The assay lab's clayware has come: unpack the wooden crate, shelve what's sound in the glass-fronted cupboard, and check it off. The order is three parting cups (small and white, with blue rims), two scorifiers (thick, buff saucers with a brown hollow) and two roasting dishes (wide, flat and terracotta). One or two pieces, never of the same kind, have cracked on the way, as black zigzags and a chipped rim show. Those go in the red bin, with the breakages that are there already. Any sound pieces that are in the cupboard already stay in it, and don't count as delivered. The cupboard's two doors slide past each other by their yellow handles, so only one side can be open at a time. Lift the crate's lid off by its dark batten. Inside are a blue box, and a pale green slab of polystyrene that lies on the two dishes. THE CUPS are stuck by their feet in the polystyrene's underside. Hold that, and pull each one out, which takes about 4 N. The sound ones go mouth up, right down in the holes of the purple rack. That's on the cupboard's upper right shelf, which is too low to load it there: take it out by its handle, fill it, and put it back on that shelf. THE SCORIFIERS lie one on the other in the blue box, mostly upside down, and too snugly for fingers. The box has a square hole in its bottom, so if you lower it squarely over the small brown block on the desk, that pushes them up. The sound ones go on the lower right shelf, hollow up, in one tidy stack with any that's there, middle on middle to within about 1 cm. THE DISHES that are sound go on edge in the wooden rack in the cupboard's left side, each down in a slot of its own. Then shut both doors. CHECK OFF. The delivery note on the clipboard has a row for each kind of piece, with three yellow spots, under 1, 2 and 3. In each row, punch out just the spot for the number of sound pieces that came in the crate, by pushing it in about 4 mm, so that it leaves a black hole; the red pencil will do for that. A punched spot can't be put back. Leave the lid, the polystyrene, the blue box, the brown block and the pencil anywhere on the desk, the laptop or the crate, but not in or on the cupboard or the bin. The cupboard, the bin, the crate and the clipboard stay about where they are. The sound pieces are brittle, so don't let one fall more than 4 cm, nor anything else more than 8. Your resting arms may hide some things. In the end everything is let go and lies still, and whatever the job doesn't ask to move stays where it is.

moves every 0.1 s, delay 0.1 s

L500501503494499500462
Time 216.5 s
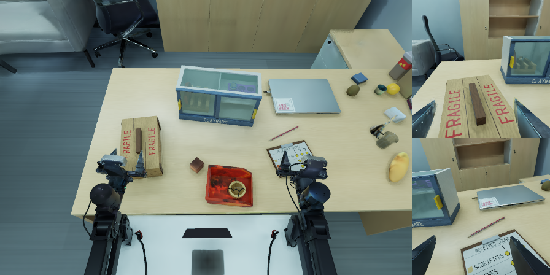C559 R588680340507509599599512492088 L437677339510502599599498490088

L501503506488498501462
L501504514474495501475
L501506519463492502494
L500508523455490502500
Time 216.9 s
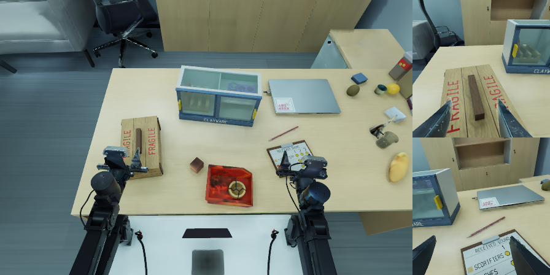C559 R588680340507509599599512492088 L438678344506532595600496495051

L499513522451489502500
L500515519451489502500
L500515515452490502500
L500511507464492501500
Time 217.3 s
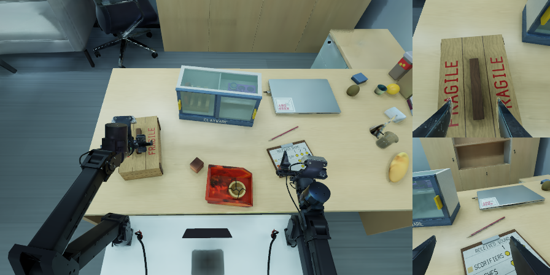C559 R588680340507509599599512492088 L439681355496581559600498509051

L499508501475494501500
L499505496487497500500
L499502496494499500500
L500500496
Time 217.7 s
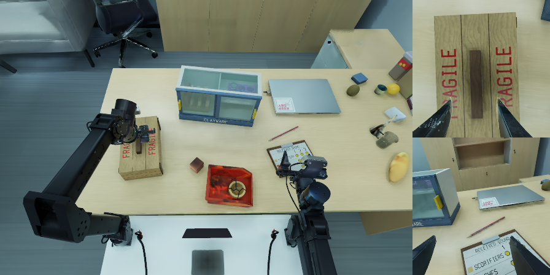C559 R588680340507509599599512492088 L438683356494591540599501514051

hold
hold
hold
hold
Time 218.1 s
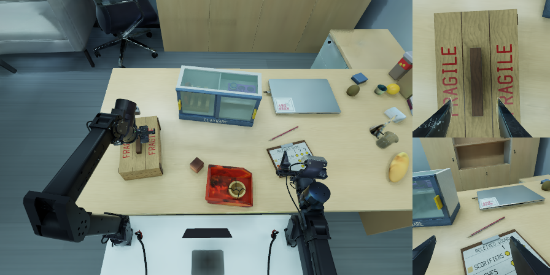C559 R588680340507509599599512492088 L438683355494592540599501514051

hold
hold
R496501506499500500460 L500505502
R492502511499500499460 L500510504
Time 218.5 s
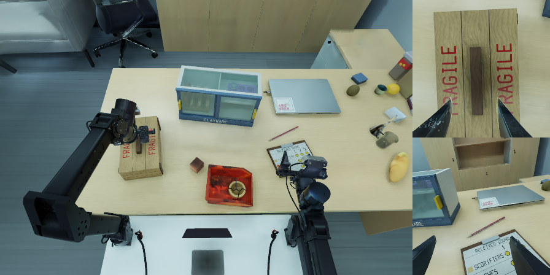C559 R587681340506511599599512492075 L438684355494592539599501514051

R483501524499501498469 L499520509
R477500534499503498489 L498527512
R471497545499503497500 L499527513
R469490552502504498500 L499523513
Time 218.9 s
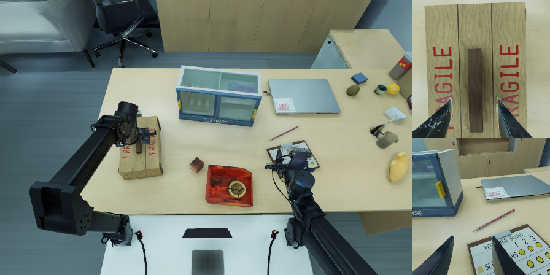C559 R577687351506521597600506492045 L438693358494592538599501515051

R465492554501504498500 L499514510
R464497554499504498500 L499509506
R468500548498503498500 L500504503501501500460
R472504542497503499500 L500502501501501500460
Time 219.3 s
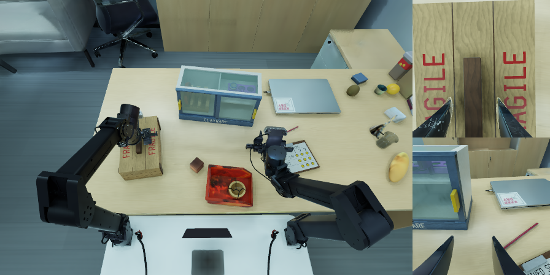C559 R562688371509525596600501490045 L438696361494592539599500515037

R481503529498503499500 L500501500501501500470
R488503519498502499500 L500501500500500500489
R496501509 L500501500500500500490
R499499503 L500501500500500500490
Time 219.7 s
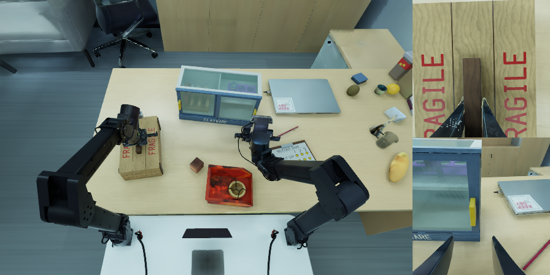C559 R556689380511527596599499489045 L438697361494592539599500515018

hold
hold
hold
R501499505 L500497500
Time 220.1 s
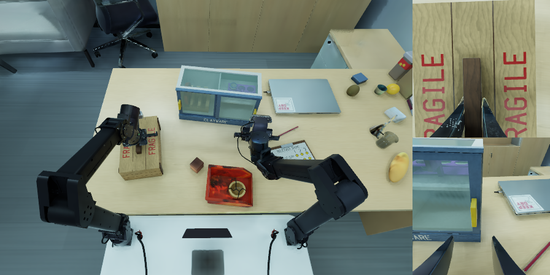C559 R556689380511527596599499489045 L438697361494592539599500515018

R501500510 L500493500
R502501519 L491485498
R503501526 L482478497
R501499526500500500500 L462476495
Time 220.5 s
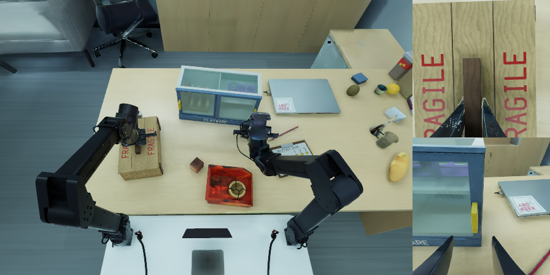C559 R556690386512528595599499488045 L435694360495592538599499515018

R498499523 L447478493
R490499516500500500477 L438482490
R482501511500499500478 L436484490502503501490
R469501508500500500487 L440495490502504501490
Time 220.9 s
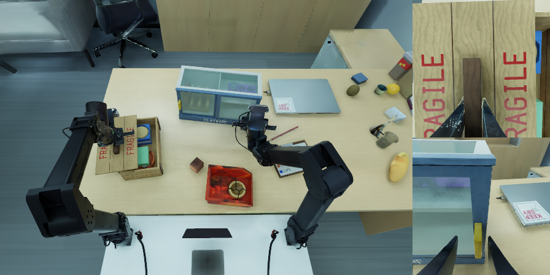C559 R554690393513527595599499486024 L412688355493592538598500519018

R457500508 L447505491502504501490
R445499508 L463524495502504500490
R442499509 L476537498502504500490
R445499508 L489543502502504500490
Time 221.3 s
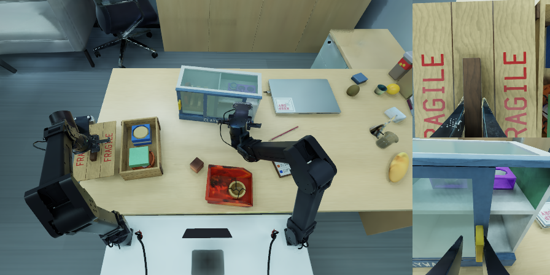C559 R536690396514527595599499486023 L396698349494593536598500518018

R450499508 L496541506504503501490
R463499506 L498532508504502501490
R472500504 L498524508504501501490
R484500502 L498511508504501501490
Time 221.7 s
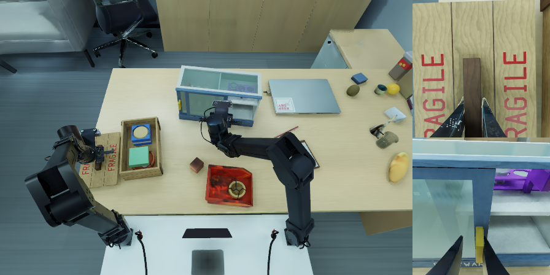C559 R521689398514527595599499486023 L395713349494593537599500516018

R489500501 L499504506503501500490
R494500497 L500500505502501500523
R496500494 L500500503501501500523
R497500484 L501500502501501500517
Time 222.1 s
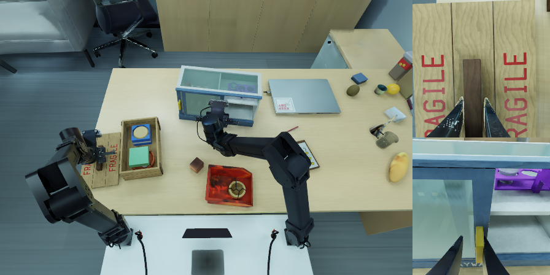C559 R519690397514527595599498486023 L395714351494592539599500516037

R498498476 L501500501
R512492472503499501507
R527489471505501500507 L501499501
R542485478507501500505 L501499501
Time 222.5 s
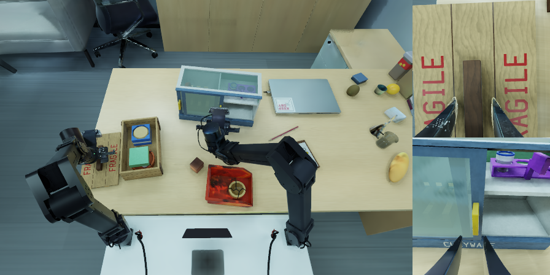C559 R522690386512527596599498489029 L395714351494592539599500515040

R552483484508501500500
R543485492507500500500
R527487495506499500500
R509492498503498500500
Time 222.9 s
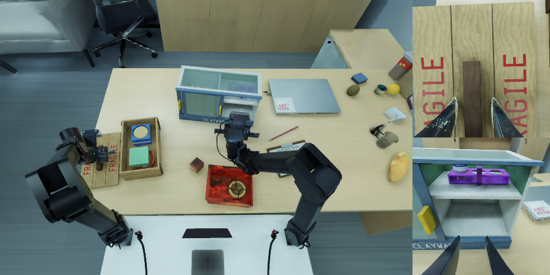C559 R539686383514520597599498486029 L395714351494592540599500515040

R503495499
R499497500
R500497500
R500498500
R500498500
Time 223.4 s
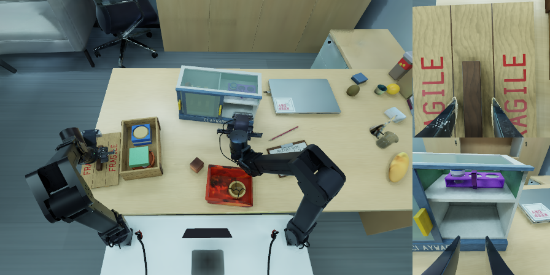C559 R540685383513519597599499487029 L395714351494592540599500515040

hold
hold
hold
hold
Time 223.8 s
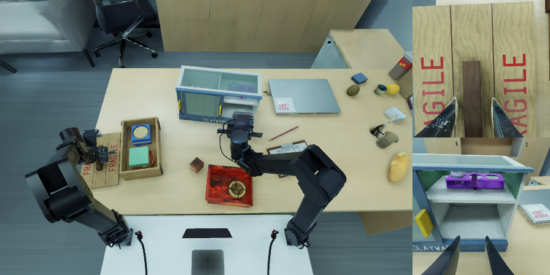C559 R540685383513519597599499487029 L395714351494592540599500515040

hold
R501496504 L500495500
R501493509501500501500 L500489500
R502485520502499501500 L502479498499506501500
R504481528502499501500 L505472496497513502500
R505484534 L510469492494525505540
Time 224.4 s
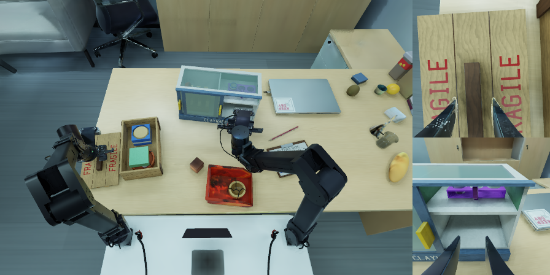C559 R541679389512515598599502488029 L395707351496592539600501508040

R505490537500499499500 L514469488491535507540
R504497533 L519472485489543508534
R502502527 L522474484488546508515
R501504518 L534479485487547508506
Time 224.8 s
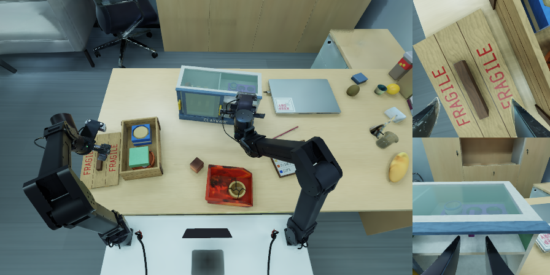C559 R543675402512514598599502487029 L401695348504596529592509461086

R499504510 L543485487487547509500
R499503505499500500471 L555492489487546509500
R499502503499500500471 L561495491488544510500
R499503501499500500484 L560497493489539509500
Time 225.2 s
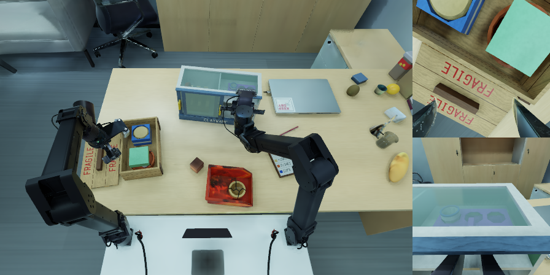C559 R543676404512515598599502488008 L422690347506599512552507415087

R500503501499500500493 L554498493490535509500
R500503501499500500493 L537499494492525507500
R500503501499500500493 L523500495494517505500
R499503501 L508500497497508503500
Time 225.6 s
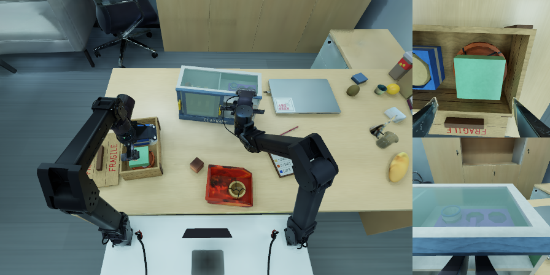C559 R543676404512515598599502488008 L439689347501600501518501402087

R500503500 L501500497498503502500
R500503500 L498500498
R500503500 L497501498
R500503500 L497501498
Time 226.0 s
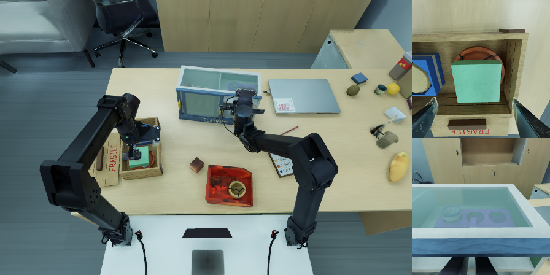C559 R543676404512515598599502488008 L440689347501600500515500401087

R500502500 L498501498
R500502500 L498501498
R500502500
R500502499
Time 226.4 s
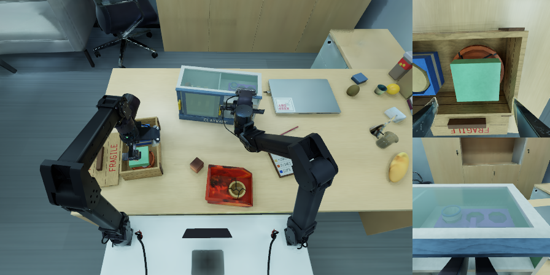C559 R543676404512515598599502488008 L440689346500600500515500401087

R500502499
R500502500
R500502500
R500502500
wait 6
R500501498 L499505500
R500501496 L499511500
R499500489 L498522501
R497499482 L498530503
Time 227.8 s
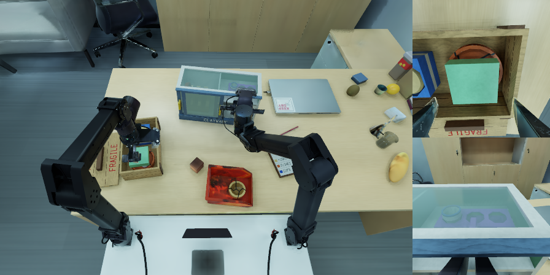C559 R542676403511515598599502488008 L439693345499600498515498401087

R495498471 L498531504
R494497464 L500527505
R493496457 L500517504
R493495453 L501510504
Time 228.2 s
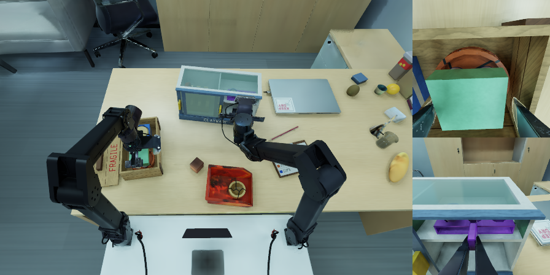C559 R541676391511516598599501489008 L439704345499600498515498401087

R494494449501492500493 L500504503502500500475
R496492449502484500493 L500502502501500500475
R492495457503470500493 L501500502501501500485
R487494465505459501493 L501499502501500500487
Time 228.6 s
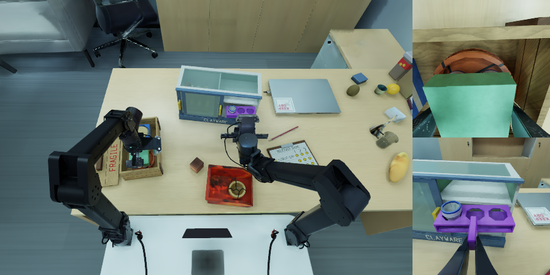C559 R540681371493522597600499507008 L438705346499600499515499401076

R478501479506450503493 L500499502501500500487
R472507489507447503493 L500499502501500500487
R466512495508445503493
R465513496510445503493
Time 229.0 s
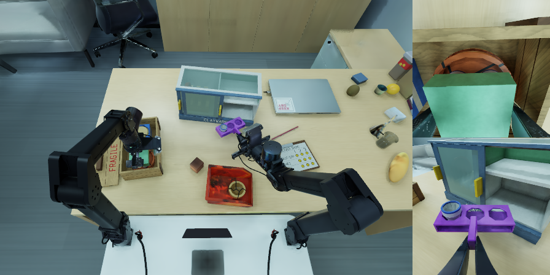C559 R534693365438527574577507563008 L438705346499600499515499401076

R467512497512448503493
R470514497513451503493
R479519497512463502493
R486524496510474501493
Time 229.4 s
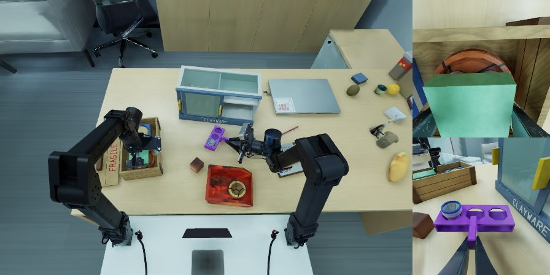C559 R524704364406521528530509595008 L438705346499600499515499401076

R493521497509486501493
R496515500510493501493
R498503502511497502493
R499501503507499501493
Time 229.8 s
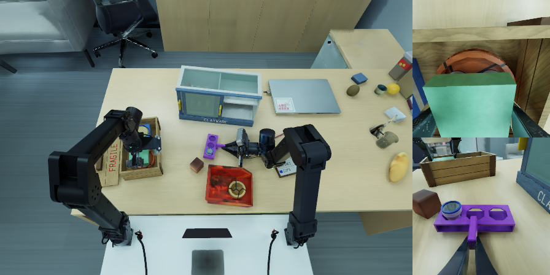C559 R523713363403519517518505598008 L438705346499600500515500401076

R499500503504500500519
R499499502503501499519
R499497502504501499515
R500496503504501500500
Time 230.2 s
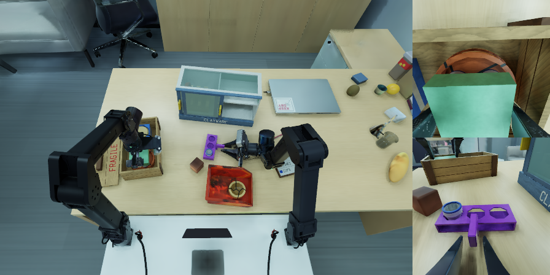C559 R522714363403519516517505598025 L438705346499600500515500401076

R500496504504501500500
R500496504505501500500
R500496503505501500500
R500496502504500500500
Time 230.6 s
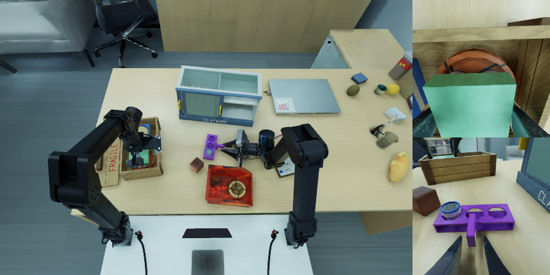C559 R523714363403519518519504598025 L438705346499600500515500401076

R499496501
R499497501
R499497500
R499497500
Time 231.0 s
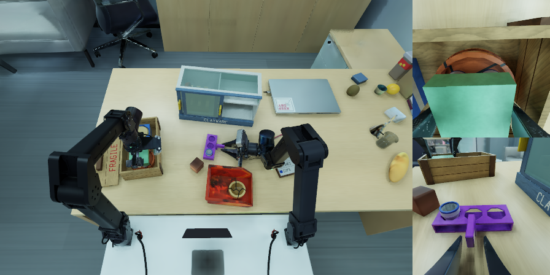C559 R523714364403519518519502598025 L438705346499600500515500401076

R499498500
hold
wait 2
R504496499 L500497500
R507494498 L500493499
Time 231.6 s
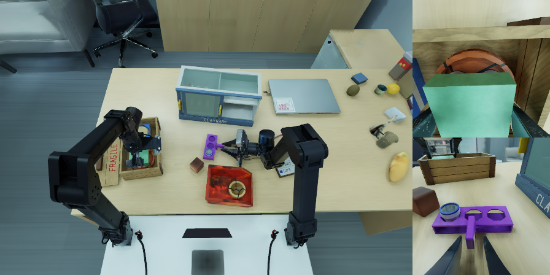C559 R522712364403518518519501598025 L438705346499600500515500401076

R511487497495500502500 L502479500499499499490
R514482497490501503500 L504468500498498498490
R509470499478502507519 L515461502493493492490
R503464500468503510519 L525461501488488486490
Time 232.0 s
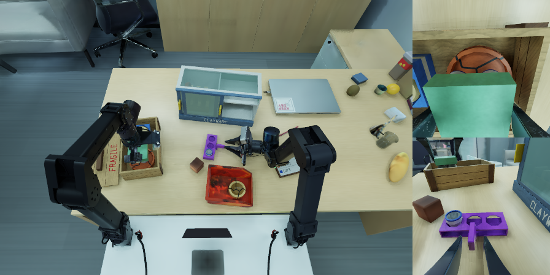C559 R526704364403516518520510597033 L440693348502600499517498401076

R496459502458504513511 L540469503481480478490
R491457504453505515500 L549476503476474473490
R480460498450505516500 L556479505473471469490
R472462493450505516500 L558477506472470468490
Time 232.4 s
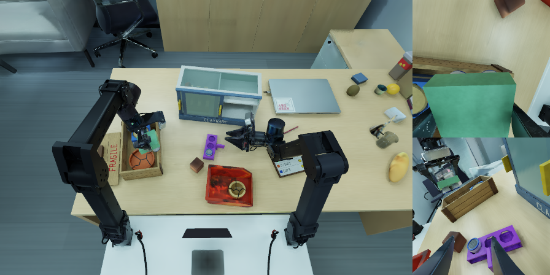C559 R523688364402510516519560577044 L456683352536592483537469412076

R459468484451506516500 L558476508472470467490
R451473479451507515500 L558475509472470467490
R450478477454507514500 L556472501474471468490
R454480480458508513500 L555470493476473470490
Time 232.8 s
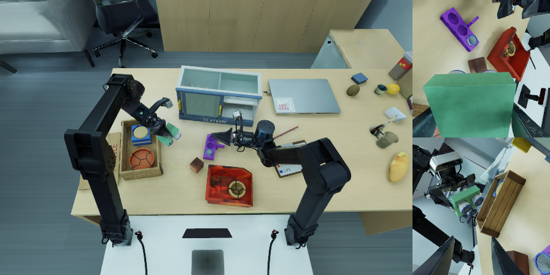C559 R505677354401504516508595530044 L476676356575563479544429444076

R468487488469507510500 L546468480479476472490
R479492494478506507500 L538467473481477473490
R492497501488504504500 L514480483481478474490
R499499504495504502500 L494490497481479473490
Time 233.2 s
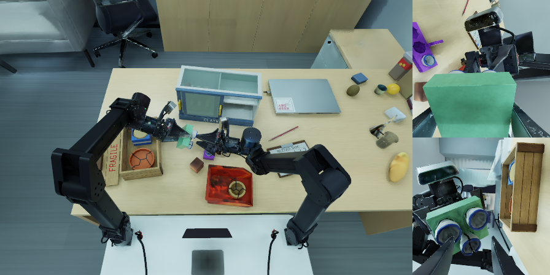C559 R495673349402501521501600500044 L489668346594533494530408474076

R501500503 L473504513482480475490
R501500502 L462508521485482476490
R500500502 L467505519490488482490
R500500502 L477500511495494487490
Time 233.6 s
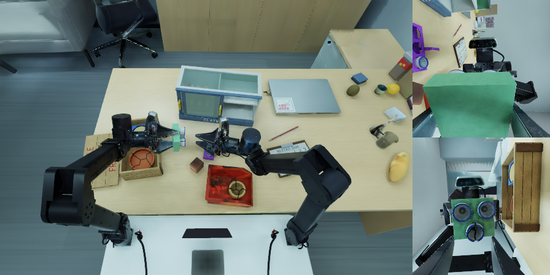C559 R495673349402501522501600499044 L476673352598506517506400501076

L490495504499499493490
L497495500
L500496499
hold
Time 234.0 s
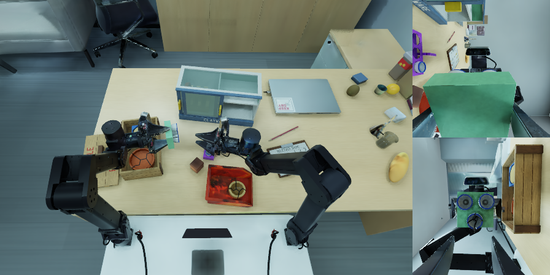C559 R495673350403501523501600499044 L474672353598500518500400502076

hold
hold
hold
hold
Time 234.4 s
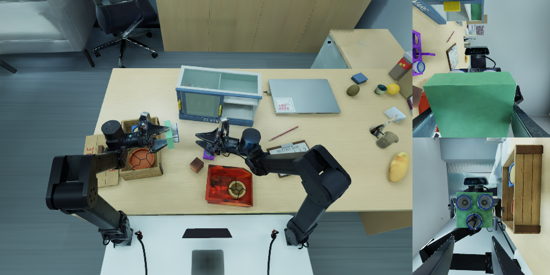C559 R495673350403501523501600499044 L474672353598500518500400501076

hold
R494500499
R487499498
R473497499
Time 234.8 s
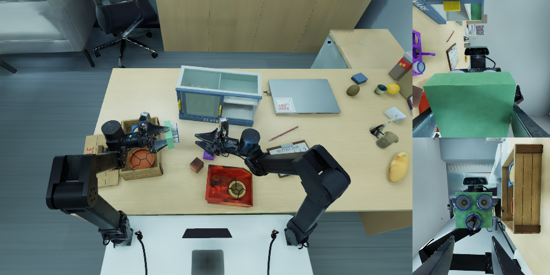C559 R493673349403501523501600499044 L474672353598500518500400501076

R464497500
R465500502
R470501505
R481501507
